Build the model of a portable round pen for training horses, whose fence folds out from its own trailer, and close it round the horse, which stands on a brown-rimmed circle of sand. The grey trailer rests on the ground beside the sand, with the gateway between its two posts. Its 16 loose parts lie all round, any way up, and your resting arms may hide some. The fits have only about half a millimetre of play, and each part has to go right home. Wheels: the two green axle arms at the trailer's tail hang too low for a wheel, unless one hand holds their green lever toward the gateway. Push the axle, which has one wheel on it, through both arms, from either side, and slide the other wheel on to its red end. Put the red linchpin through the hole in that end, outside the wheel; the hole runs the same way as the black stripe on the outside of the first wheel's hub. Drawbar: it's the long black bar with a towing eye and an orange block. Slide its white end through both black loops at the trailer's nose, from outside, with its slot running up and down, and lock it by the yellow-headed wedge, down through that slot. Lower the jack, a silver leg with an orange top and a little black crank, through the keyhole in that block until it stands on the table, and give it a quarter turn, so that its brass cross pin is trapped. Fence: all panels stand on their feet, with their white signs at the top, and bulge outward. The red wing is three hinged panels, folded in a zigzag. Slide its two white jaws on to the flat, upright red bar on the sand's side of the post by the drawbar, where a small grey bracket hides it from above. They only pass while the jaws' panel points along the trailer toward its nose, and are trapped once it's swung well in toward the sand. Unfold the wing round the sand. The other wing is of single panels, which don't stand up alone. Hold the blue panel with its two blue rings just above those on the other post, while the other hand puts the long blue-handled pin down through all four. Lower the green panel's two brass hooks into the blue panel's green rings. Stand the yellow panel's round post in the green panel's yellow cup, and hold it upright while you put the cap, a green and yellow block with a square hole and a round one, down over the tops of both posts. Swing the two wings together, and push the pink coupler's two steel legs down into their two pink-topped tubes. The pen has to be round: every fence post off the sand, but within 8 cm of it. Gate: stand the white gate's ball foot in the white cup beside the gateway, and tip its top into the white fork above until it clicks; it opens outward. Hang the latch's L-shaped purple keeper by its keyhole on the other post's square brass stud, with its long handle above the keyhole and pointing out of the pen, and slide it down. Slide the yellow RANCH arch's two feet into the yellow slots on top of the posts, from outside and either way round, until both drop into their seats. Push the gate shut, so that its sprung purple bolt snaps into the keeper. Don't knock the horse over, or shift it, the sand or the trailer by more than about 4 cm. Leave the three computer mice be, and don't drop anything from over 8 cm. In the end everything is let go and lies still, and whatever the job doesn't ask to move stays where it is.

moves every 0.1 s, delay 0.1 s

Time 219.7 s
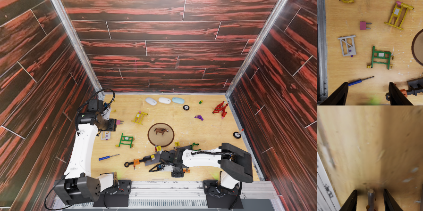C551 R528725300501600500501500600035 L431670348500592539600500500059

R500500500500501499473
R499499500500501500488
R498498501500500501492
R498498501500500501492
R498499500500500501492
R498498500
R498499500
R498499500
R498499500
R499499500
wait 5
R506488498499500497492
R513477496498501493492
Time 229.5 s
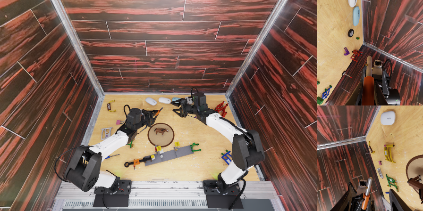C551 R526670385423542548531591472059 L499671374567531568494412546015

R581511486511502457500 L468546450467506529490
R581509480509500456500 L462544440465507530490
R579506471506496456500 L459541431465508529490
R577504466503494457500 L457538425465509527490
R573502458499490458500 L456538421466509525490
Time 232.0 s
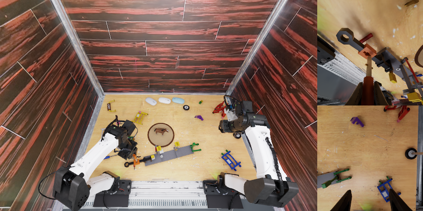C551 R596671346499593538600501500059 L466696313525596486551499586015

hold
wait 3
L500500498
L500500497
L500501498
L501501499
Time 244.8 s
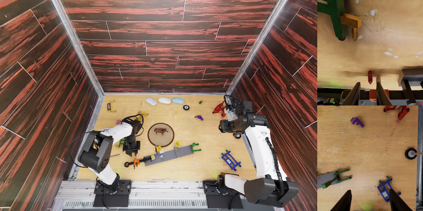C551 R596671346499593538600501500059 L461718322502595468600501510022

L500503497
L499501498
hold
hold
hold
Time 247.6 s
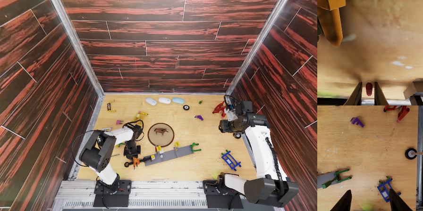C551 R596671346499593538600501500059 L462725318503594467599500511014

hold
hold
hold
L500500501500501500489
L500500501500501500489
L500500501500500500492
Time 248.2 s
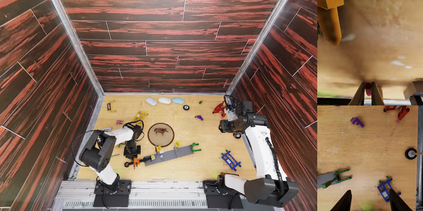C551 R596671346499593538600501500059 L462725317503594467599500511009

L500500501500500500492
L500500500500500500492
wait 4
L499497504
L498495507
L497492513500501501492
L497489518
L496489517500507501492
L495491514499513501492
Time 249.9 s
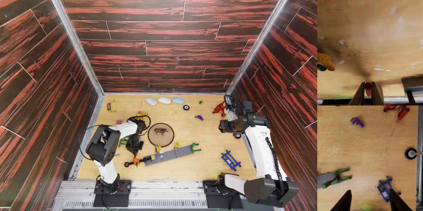C551 R596671346500593538600501500059 L463722326494595468598499480009

L495496504499537502492
L495496504500538502492
L495496505500538502492
L495497505500535502492
L495499506500532502492
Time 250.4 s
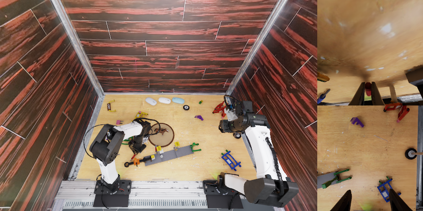C551 R596671346500593538600501500059 L464722327481595474579499439009

L496501506500524502492
L496502505501517502492
L497502505501510501492
L498501505502505501492
L497500503501503501492
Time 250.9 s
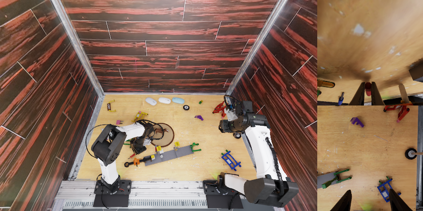C551 R596671346500593538600501500059 L463723328474594478561499421009

L498500502
L498500502
L498500502
L498500502
hold
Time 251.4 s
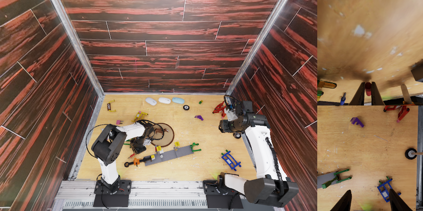C551 R596671346500593538600501500059 L463723328473594479560499420009

hold
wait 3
L500501499
L500503499
L500505499
L499506499
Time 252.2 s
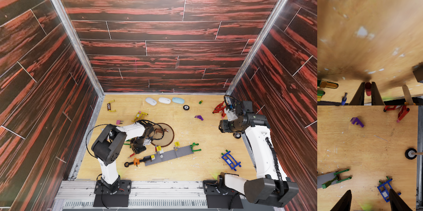C551 R596671346500593538600501500059 L463723329473594480559500420009

L499505499
L499504499
L500503499
L499502498
L499502498
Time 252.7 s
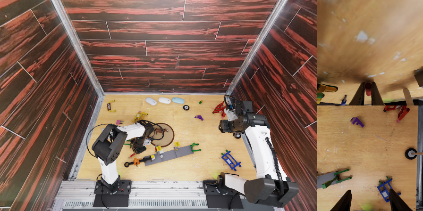C551 R596671346500593538600501500059 L463724329473594481559501420009

L499502498
L499501498
hold
hold
L500501499500499500521
L500501499500499500521
L500500499500500500516
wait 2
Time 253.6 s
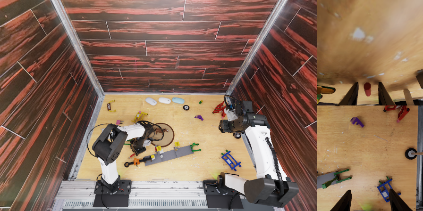C551 R596671346500593538600501500059 L462725328472594480559500420028

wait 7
R513506507496492491483 L503492503
R525513513491483481483 L506484504
R541523523483474473490 L508477505
R551529528477468469500 L507473504
R558533529472464469500 L503479500
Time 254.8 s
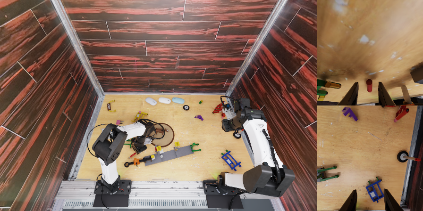C551 R604676351509596527598487515043 L465722331473594481559501419028

R560536527469461471500 L500485497
R559539521466460475500 L498490495
R558541517464460478500 L499491496
R555543511462461483500 L500492498
R552544508461463487500 L500493499
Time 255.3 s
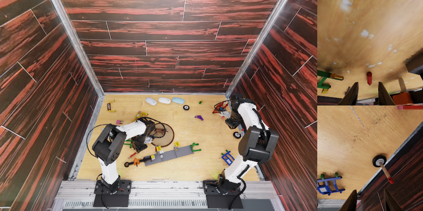C551 R625694362531595497575477562043 L465719330472594480559500419028

R541540503467472492500 L501495500
R531535500473480496500 L501498501
R518519496482488498500
R509507495489492499500
R504500494493495499500
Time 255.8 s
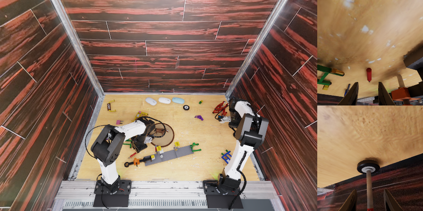C551 R639709365541589478554496584043 L465717330472594480559501419028

R501499494494497499500
R501499494495498499500
R501499494495498499500
R500500493495498500500
R499501494496499500500
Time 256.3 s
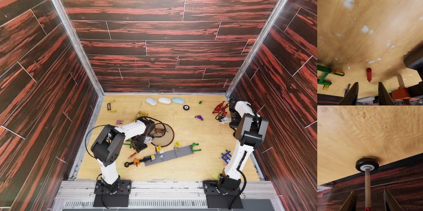C551 R640709365543587477551497586043 L465717330472594480559501419028

R499501495497499501500
R499502497
R499502498
R499502499
R499502499
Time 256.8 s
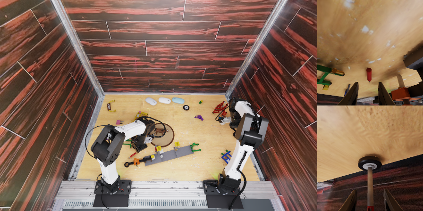C551 R640709364543587475550500586043 L465717330472594480559501419028

R499502500
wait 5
R502504500500501500500
R504508500501501499500
R506512499500502499500
R508513498
R509513497
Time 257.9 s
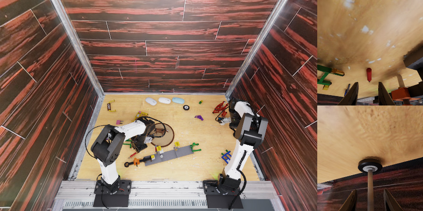C551 R640711364543587475551500586043 L465717330472594480559501419028

R508511497
R507510498
R506509499
R506509498
R507509498
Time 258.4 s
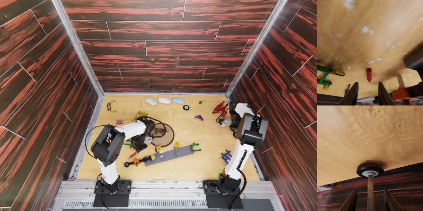C551 R642714362542587474552500586043 L465717330472594481559501419028

R507510497
R507510497
R505508497
R505505499
R504503500
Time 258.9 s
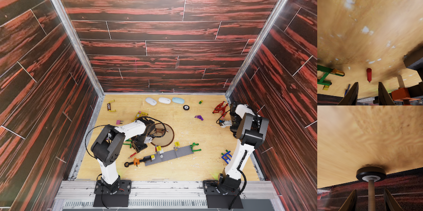C551 R643717361542587474552501585043 L465717330472594481559501419028

R504503500
R503503499
R503503499
R503502498
R502501499
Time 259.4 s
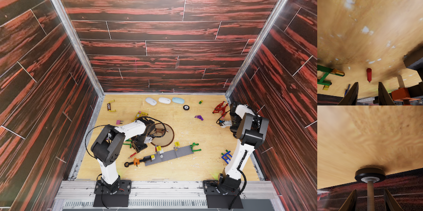C551 R643717362543587474552500586043 L465717330472594481559501419028

hold
hold
R500500500500500500469
R499500500500500500469
R499500500500500500472
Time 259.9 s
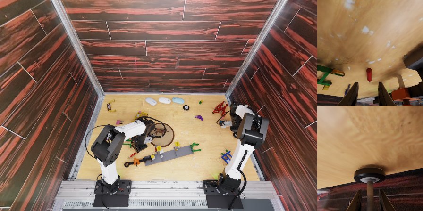C551 R644717361543587474552499586021 L465717330472594481559501419028

R499500500500500500488
R500500500500500500491
R499500500500500500491
R499500500500500500491
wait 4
R494494500501504502491 L504488497498494497506
R489488500503507503491 L509476495496490495506
R473485507509514507491 L528465502497480485500
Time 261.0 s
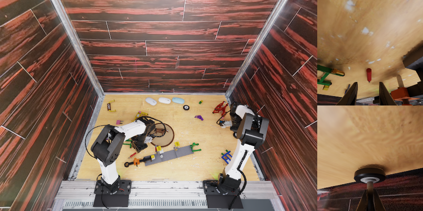C551 R644717361543586474553500585010 L466716331474594480560500420032

R460483516516520511491 L543458507499471476500
R440484525521526515491 L555453516499465468500
R427485529524531518491 L563448521498462462500
R419483527522534520491 L566444527497463458500
R414480526521536523491 L567442531496465455500
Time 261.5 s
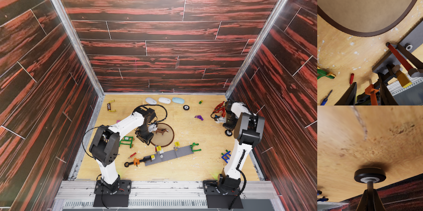C551 R628717366528594478572495570010 L484703339512597479580478444033

R412477522517537525491 L564446536495469453500
R411475519514538527491 L562448540495473451500
R411471515510538527491 L553452537493479452500
R412467512507538528491 L546454535493483453500
R412461507502538528491 L530467526492489463500
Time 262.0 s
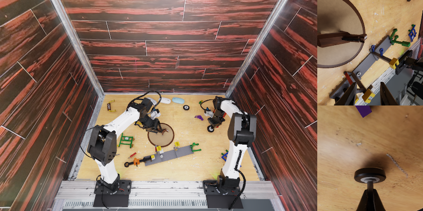C551 R597716371497599486593508536010 L504688352564575486572434477033

R413457504499537528491 L517480517492493473500
R414453499494536528491 L509488510495497482500
R414451495491535528491 L506493505497498488500
R416447490487533527491 L504495502499500492500
R417444487483532527491 L503496501500500494500
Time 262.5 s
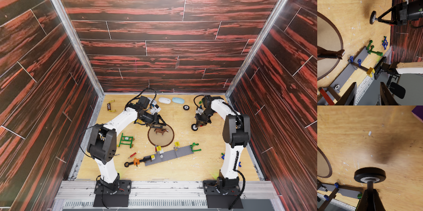C551 R566709370466593485594533495010 L510682357582556488555417488033

R420440483479530526491 L501496501500500495500
R422438479476529526491 L501497501500500496500
R428436475474526524491 L500497501500500497500
R432435472473523522491 L500497501
R445442476479516519491
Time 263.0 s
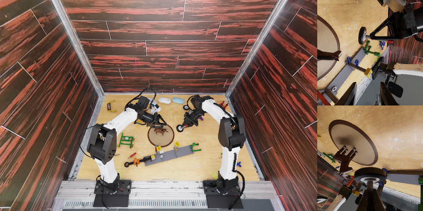C551 R538697361441577475577544455010 L510682357584553488552415489033

R457449480486510515491
R473458490493506512491
R484464496498504510491
R490467500501503509491
R492469501503502508491
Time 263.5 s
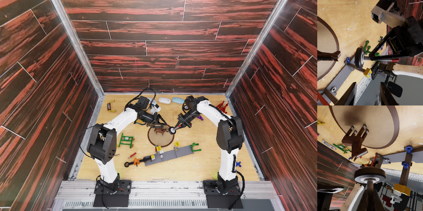C551 R527690355433567469568540439010 L510681357584552488551415489033

R493470501503501508491
R493470501504501508491
R494474501504500507491
R496483500502500505491
R498494500
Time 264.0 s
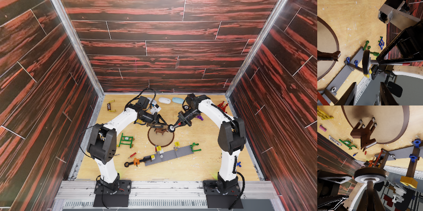C551 R526683356429564472565546440010 L510681357584552488551415489033

R499502500
R500504500
R500505500
R501505500
R500505500
R500504501
R500504500
R501504501
R501504501
R500504500
R500504500
R500504500
R501504501
R500503500
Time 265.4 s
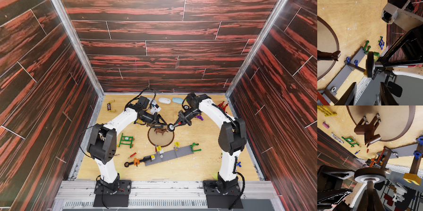C551 R525682355427563471564547439010 L510682357584552488551415489033

R500502500
hold
hold
R509499498489512494491 L504501503517507499511
R518497495477523489491 L509503505534514498511
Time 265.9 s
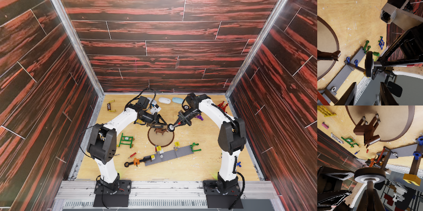C551 R525683355428563471564546438010 L510682357584553488551415488036

R528492489465536484491 L514504504551522497506
R537483487460544481491 L518504504562527497500
R540476482459547481491 L522501502567530497500
R539476479459547482491 L523499503570531497500
R532482479467537486491 L523497503571530498500
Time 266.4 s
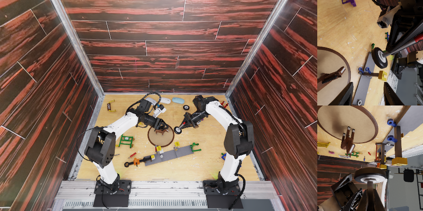C551 R536682352427564476534503406010 L514684356583555496538436433044

R526487482475528490491 L523495503571530498500
R516491488485517493491 L523492502572529498500
R509493491491510495491 L522490502572529498500
R505493493495506497491 L521488500573528499500
R504493494497504497491 L521485499573527499500
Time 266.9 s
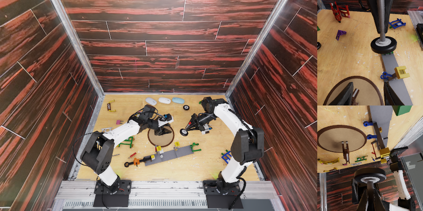C551 R543679348427565480506477403010 L520685353585552507505506400044

R504493494498503498491 L521482497573525500500
R504492494 L520480497573524500500
R503493495 L519479495570521500500
R502495496 L517479493567519500500
R502499498 L513484491552515500500
